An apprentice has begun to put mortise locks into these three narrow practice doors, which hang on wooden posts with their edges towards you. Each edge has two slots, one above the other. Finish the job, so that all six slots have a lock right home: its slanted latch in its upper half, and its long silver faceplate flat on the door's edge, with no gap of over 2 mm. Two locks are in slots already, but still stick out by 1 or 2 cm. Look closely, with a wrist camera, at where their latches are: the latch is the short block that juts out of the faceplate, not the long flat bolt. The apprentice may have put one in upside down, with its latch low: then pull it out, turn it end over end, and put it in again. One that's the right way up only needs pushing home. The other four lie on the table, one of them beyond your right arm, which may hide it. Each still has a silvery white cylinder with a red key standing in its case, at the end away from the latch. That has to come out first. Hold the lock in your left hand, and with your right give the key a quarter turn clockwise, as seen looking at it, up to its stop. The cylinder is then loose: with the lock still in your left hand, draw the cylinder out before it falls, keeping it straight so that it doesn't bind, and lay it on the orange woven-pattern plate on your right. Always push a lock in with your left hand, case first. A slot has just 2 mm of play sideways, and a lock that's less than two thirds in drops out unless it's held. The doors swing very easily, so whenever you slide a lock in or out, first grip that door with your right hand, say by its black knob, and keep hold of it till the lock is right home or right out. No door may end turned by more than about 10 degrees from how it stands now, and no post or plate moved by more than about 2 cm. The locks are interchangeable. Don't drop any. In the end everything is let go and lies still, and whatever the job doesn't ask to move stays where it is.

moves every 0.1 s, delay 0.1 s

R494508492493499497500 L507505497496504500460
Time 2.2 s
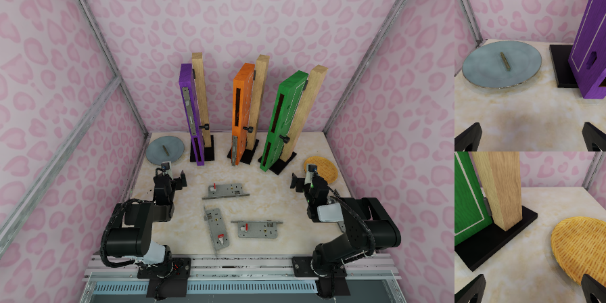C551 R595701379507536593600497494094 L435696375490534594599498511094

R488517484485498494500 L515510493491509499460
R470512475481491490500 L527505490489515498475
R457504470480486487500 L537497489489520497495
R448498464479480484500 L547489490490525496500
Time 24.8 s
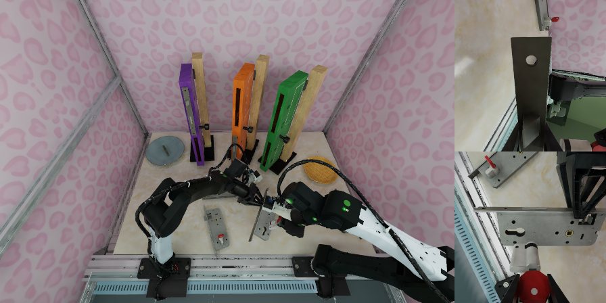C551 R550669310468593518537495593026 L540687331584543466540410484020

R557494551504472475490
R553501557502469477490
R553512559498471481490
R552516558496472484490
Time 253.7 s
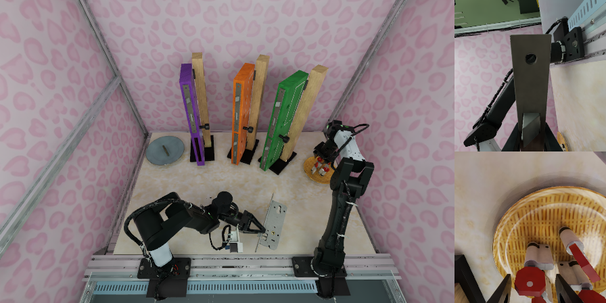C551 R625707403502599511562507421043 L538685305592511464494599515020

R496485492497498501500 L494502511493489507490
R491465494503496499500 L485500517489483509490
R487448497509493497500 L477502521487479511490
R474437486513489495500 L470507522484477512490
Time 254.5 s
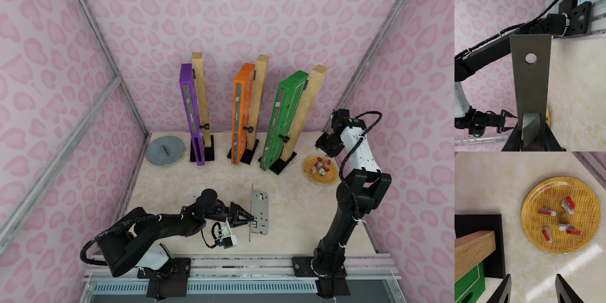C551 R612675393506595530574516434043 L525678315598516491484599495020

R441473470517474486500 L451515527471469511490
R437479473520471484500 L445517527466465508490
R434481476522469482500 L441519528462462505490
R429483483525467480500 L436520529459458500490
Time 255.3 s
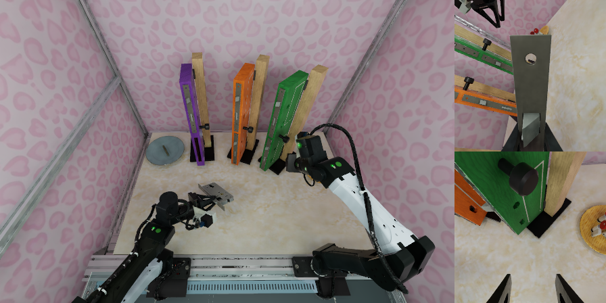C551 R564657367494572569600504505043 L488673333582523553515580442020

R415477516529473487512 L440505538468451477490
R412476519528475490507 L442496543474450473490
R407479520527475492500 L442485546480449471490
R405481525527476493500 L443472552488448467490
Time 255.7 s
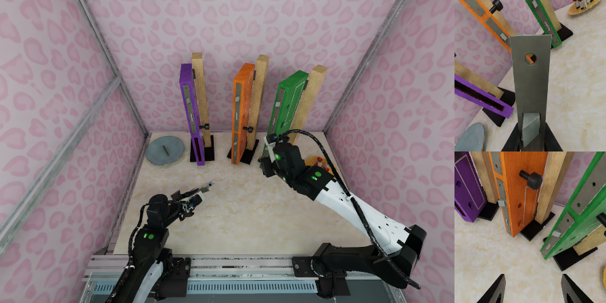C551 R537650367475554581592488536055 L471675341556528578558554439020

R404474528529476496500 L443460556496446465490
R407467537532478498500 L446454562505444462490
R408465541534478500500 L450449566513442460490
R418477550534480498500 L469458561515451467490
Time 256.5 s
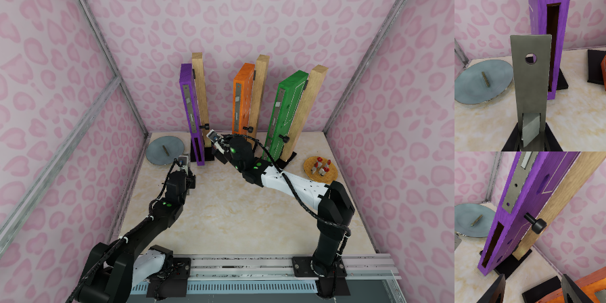C551 R489649388447523582567452557055 L456677369497533594600507500020

R486489523510497504500 L497472516512491495490
R489491514508497505500 L497474512511493496490
R490498510505498504500 L498477510510494497490
R491504508503498503500 L497479508509494497490
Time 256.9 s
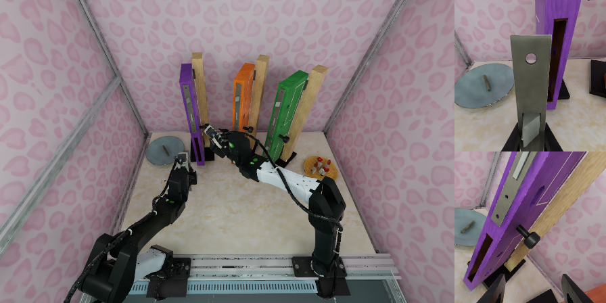C551 R487646393446517582567449554055 L456675372494530595600504505020

R492506508503498502500 L497479508509494497490
R492506508503498502500 L497479508509494497490
R492506508503499502500 L497479508509494497490
R494505507502499502500 L497480507508495498490
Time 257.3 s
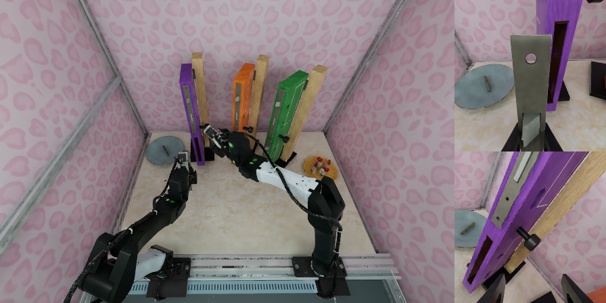C551 R486646394445516582566449554055 L456674373493529596600503506020

R496500504 L497483505507496498490
R499494502502500503500 L497488502505497499490
R500492501502500502500 L499495501
R500495500
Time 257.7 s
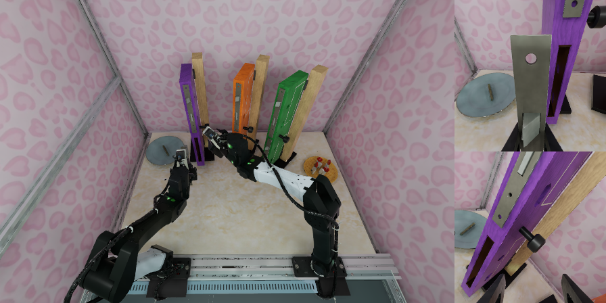C551 R485648395445515582567449554055 L455669374490522597599501510020

L501503500
L501504500
L501503499
L501502499
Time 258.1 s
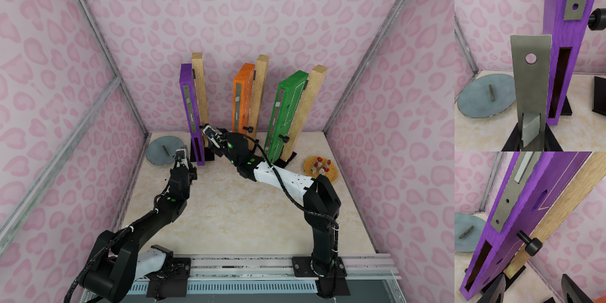C551 R485647395444513582567449554055 L455669375489521597599501511020

L501502499
L501502499
L501502499
L501502499
L501502499
L501502499
L501502499
L501502499
L500502499
L500502499
L500502499
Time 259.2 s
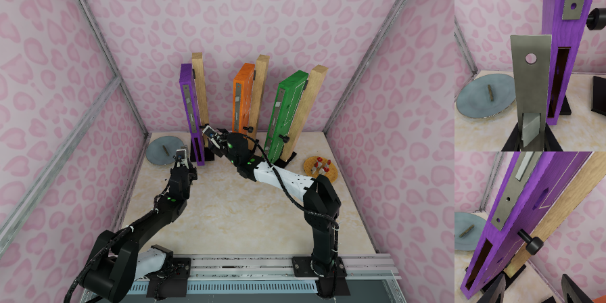C551 R485647395445514582567449554055 L455669375490522597599501510020

hold
hold
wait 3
R497502505500499501500 L502498502503498499490
R493505510499498501500 L505496504506496498490
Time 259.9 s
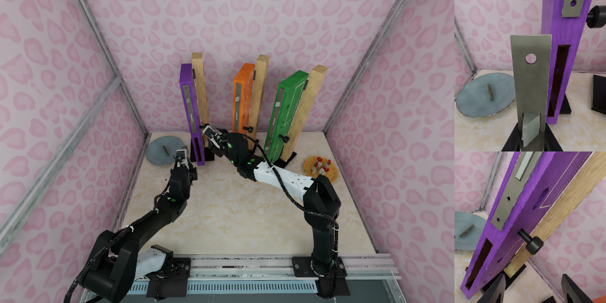C551 R485647395445514582567449554055 L456669374490522597599501510020

R492507519 L513505506504497498490
R490512526499499500500 L518513507502498499490
R490517525 L515512507
R489519521 L510504507502498499490
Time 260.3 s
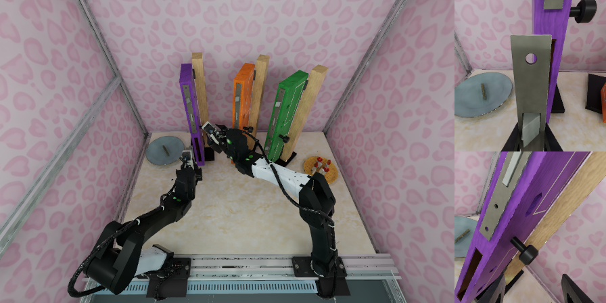C551 R483646401444512582568449553055 L462673375491522597600501508020

R488516517 L503495506504497499490
R488513516 L500490506505496498490
R488513516 L499489506505497498490
R489514517 L499490506504497498490
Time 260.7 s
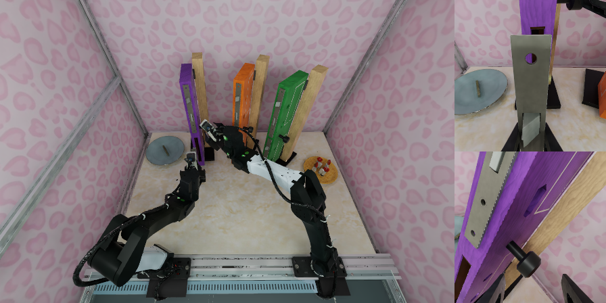C551 R480649406444513582568449554055 L464675376492523597600502508020

R489515517 L498491506504497499490
R490514517499500499500 L498492506504497499490
R492510513 L498493505504497499490
R494508510500500500500 L498493505503497499490
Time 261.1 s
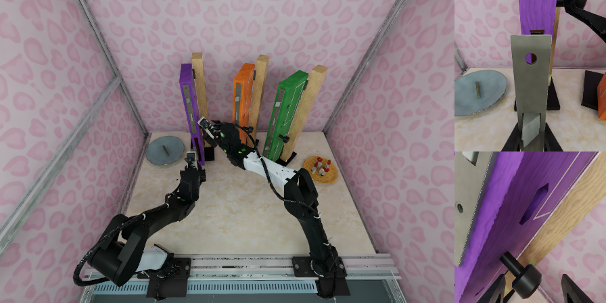C551 R478650411445512582568449553055 L464674376492522597600501508020

R496507506 L498493504503498499490
R498507505 L499493503503498499490
R498508504 L499496502
R498509504
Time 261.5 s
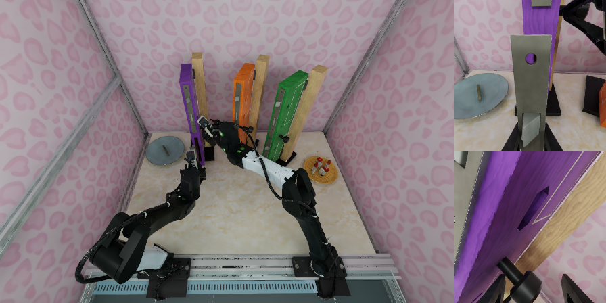C551 R477649412445511582568450553055 L464672377490520598599500510020

R498509504499499499460
R498509504499499499460 L500502499
R501506506500501500463
R504505509500503501470
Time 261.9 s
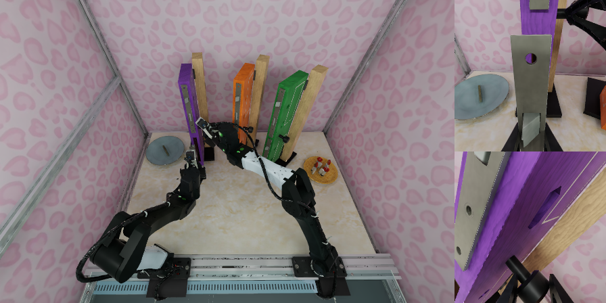C551 R475650411442513580566449556031 L464672377489519598599500511020

R504505508500503501470
R504505508500503501470
R504505509500503501490
R505505509500503501490
R504505508500503501490
R504505508500503501490
R505505509500503501490
R504505509500503501490
R505505509500503501490
R505505509500503501490
R503503504500502500490 L499501500
R500500499500500500490 L498501501
L497501502
L496501502
L498501502
L498501502
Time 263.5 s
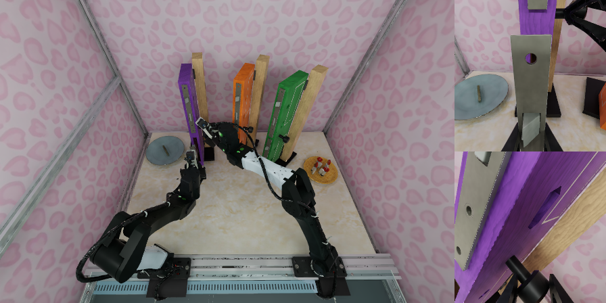C551 R475650411442513580566449556031 L464672377490519598599500510020

L497501501
L497501501
L497501501
L497500501
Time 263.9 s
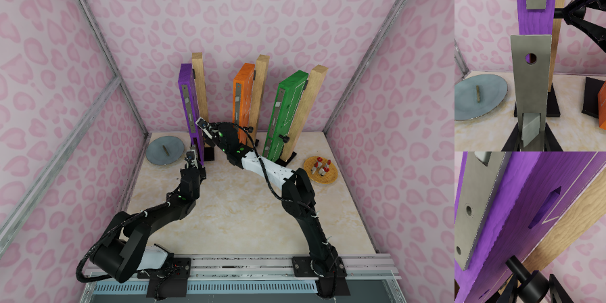C551 R475650411442513580566449556031 L464672378490519598600500510020

L498500501
hold
hold
hold
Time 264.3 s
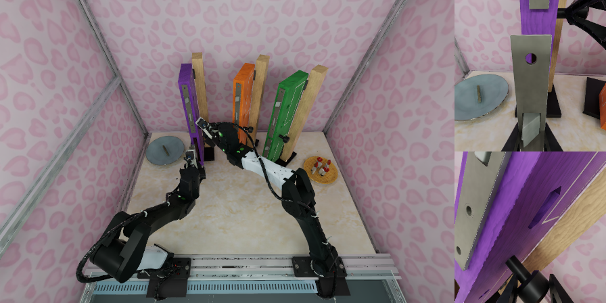C551 R475650411442513580566449556031 L463672378490519598599500510020

L499500501500500499490
L499500502
L499500503
L500499503
L501499502
L501499502
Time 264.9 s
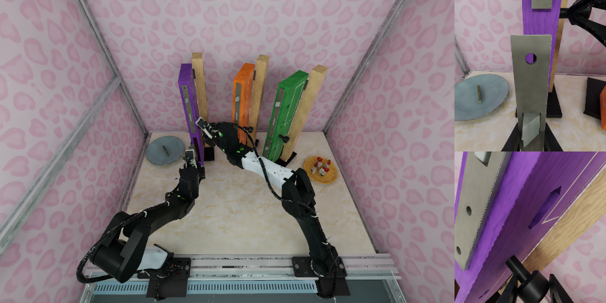C551 R475650411442513580566449556031 L463672378490519598599500510020

L502499502
L501499502
L501499502
L501499502
L501499501
hold
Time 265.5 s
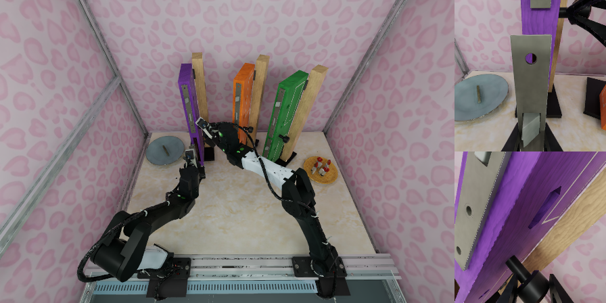C551 R475650411442513580566449556031 L463672378490519598599500510020

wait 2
L500499501500502499490
L499499502500504499490
L499499502500505499490
L499498502500505500490
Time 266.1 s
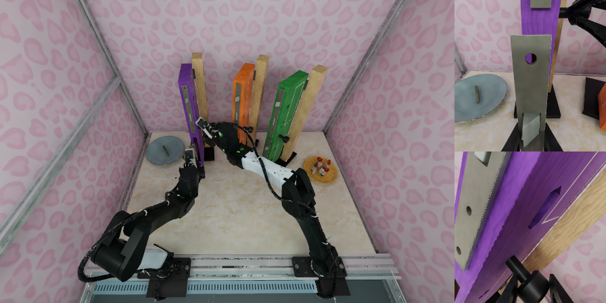C551 R475650411442513580566449556031 L463672379492520598600498509020

L501498500500504500490
L502498499500503500490
L502497498
L501497498
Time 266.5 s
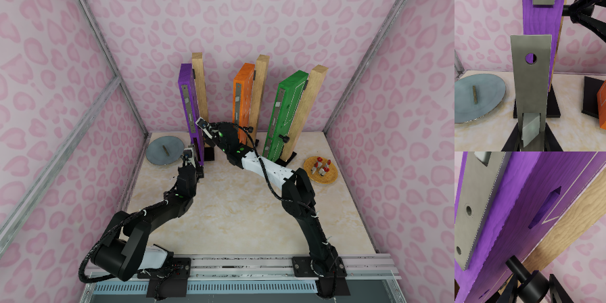C551 R475650411442513580566449556031 L462673380494521598600498506020

L500496498
L500495499
L499496499
L499497499
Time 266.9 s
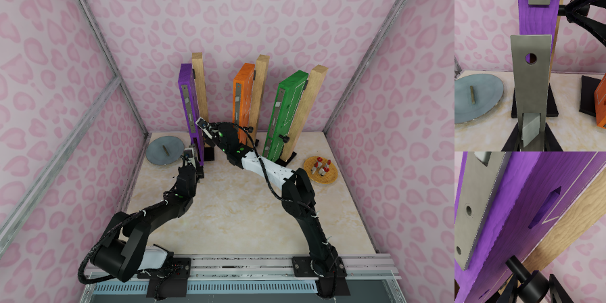C551 R475650411442513580566449556031 L463673379496521598600497505020

hold
hold
hold
hold
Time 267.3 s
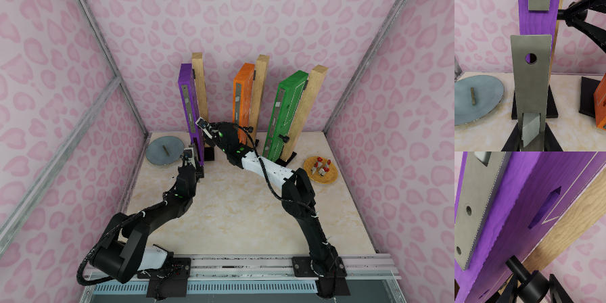C551 R475650411442513580566449556031 L463672379496520598600498505020

hold
L501501503
L503501505
L503501506
L504500509
L505501511
L505502510
L505502510
L505502511
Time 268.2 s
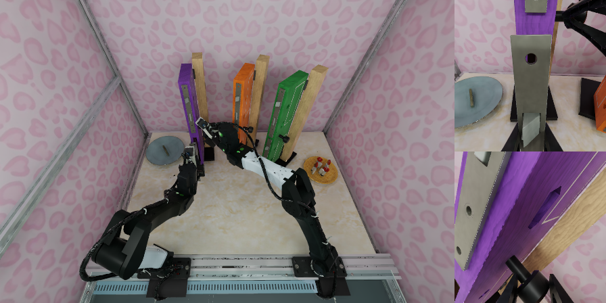C551 R475650411442513580566449556031 L464672381496520598600498505020

L505500510
L505499510
L504498510
L504496511
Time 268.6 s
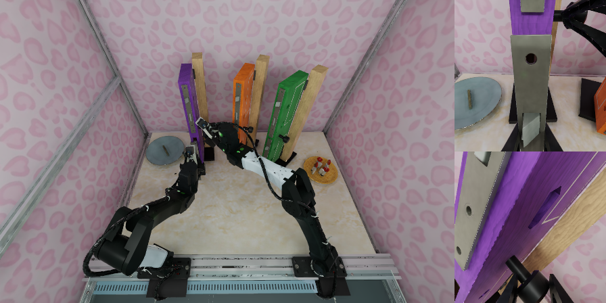C551 R475650411442513580566449556031 L464671383496520598600498505020

L503495510
L503495509
L502496508
L502496507
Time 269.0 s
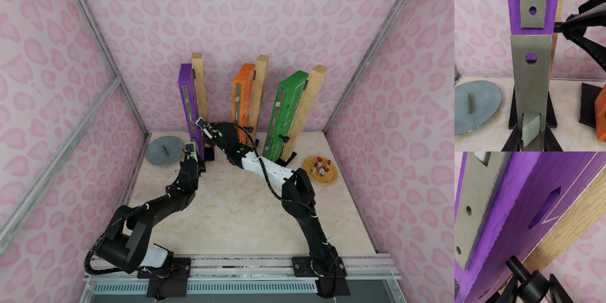C551 R475650411442513580566449556031 L464669385495519598600498506020

L501495507
L502493507
L501491507
L502488508
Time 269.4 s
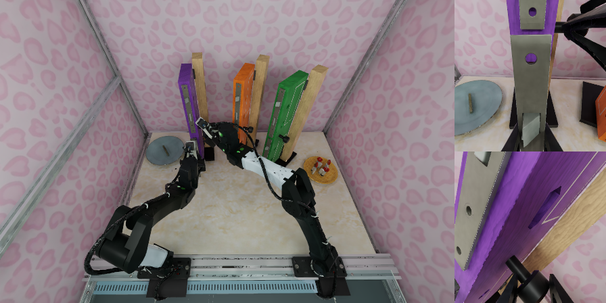C551 R475650411442513580566449556031 L464669386495521598600499506020

L501486508
L502485508503501500490
L501483509504501499490
L501481510505500499490
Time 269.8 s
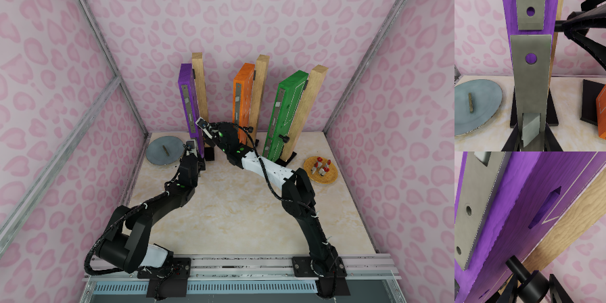C551 R475650411442513580566449556031 L464669386495524597600500505020

L501480511505500499490
L501480514507500499490
L500480516509500499490
L500480515509500498490
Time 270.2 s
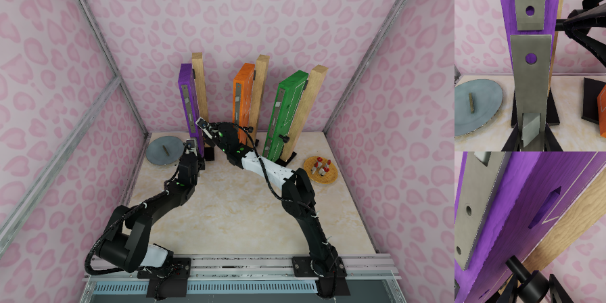C551 R475650411442513580566449556031 L464669387496525597600501504020

L500481515511500498490
L500483514512499498490
L500484515513499498490
L500485514513499498490
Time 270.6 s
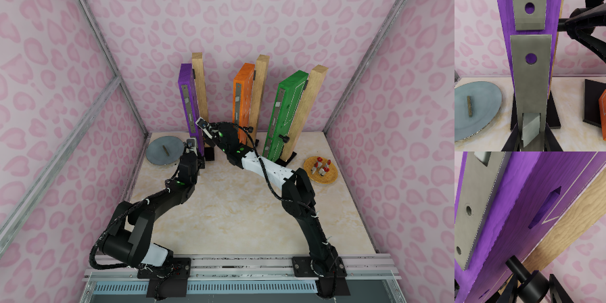C551 R475650411442513580566449556031 L464669390496524597600501504020

L500487512513499498490
L500489511513499499490
L499491509513499499490
L499492508513500499490
